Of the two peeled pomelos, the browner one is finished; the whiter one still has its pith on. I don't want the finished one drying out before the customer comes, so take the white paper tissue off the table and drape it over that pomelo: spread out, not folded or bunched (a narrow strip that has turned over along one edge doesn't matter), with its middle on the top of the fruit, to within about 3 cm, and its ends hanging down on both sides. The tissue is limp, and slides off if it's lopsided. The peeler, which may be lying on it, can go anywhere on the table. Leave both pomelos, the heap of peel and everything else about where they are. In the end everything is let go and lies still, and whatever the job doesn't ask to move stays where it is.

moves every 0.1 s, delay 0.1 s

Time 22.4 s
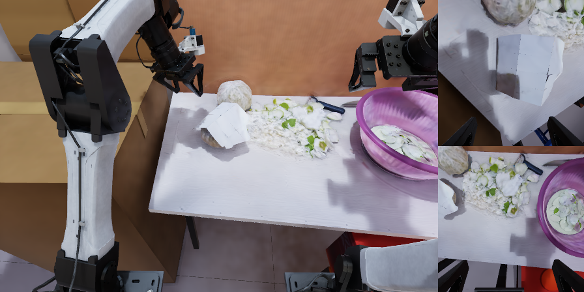C551 R574567335500590543600500501095 L483599373531595504581475447079

hold
hold
hold
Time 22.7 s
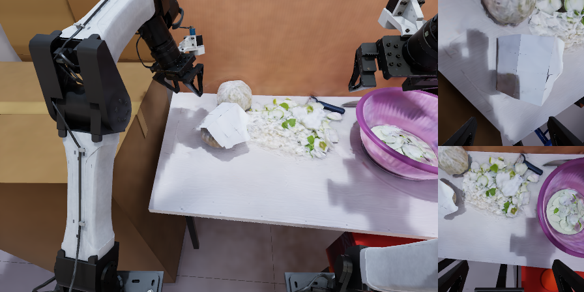C551 R574567335500590543600500501095 L483599373531595504581475447079

done
